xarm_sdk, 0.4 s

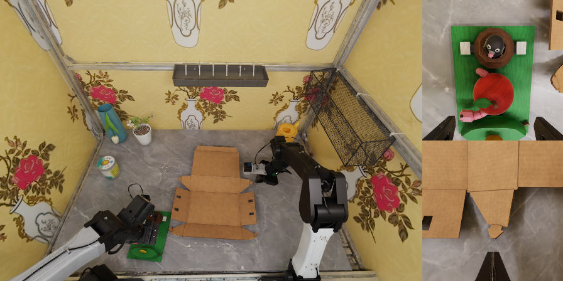R 383 -243 64, 4 37 -93, 100 -6 2, 0. L 166 208 86, 27 -5 -96, -13 -99 2, 77. Camera -68 -16 845, 66 -2 -75, -2 -100 1
right.set_servo_cartesian([383.1, -243.2, 63.6, 179.0, -21.8, 86.9])
right.set_gripper_position(0)
left.set_servo_cartesian([166.3, 208.0, 85.7, 179.0, -16.1, -7.4])
left.set_gripper_position(739)

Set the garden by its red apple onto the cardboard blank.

right.set_servo_cartesian([381.7, -243.2, 63.6, 179.3, -21.7, 86.7])
left.set_servo_cartesian([180.3, 201.1, 63.8, 178.4, -18.4, -7.2])
left.set_gripper_position(750)
